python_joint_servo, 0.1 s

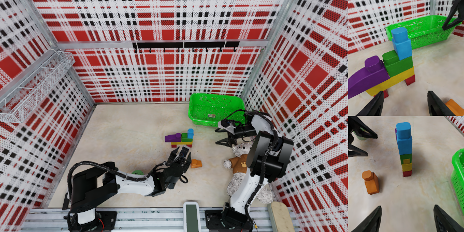R joints -22 115 89 -82 -54 -111, 353 -301 140, 14 82 -55, 98 -17 -1, 71. L joints -70 112 54 41 -45 -2, 277 -115 121, 89 -40 -22, -44 -88 -16, 58. Camera -52 -69 805, 64 0 -77, -1 -100 -1
right.servo_j([-0.382, 2.002, 1.558, -1.433, -0.946, -1.939])
right.gripper.move(0.071)
left.servo_j([-1.221, 1.963, 0.950, 0.724, -0.777, -0.036])
left.gripper.move(0.058)

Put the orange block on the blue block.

left.servo_j([-1.118, 1.815, 0.803, 0.741, -0.317, 0.005])
left.gripper.move(0.057)
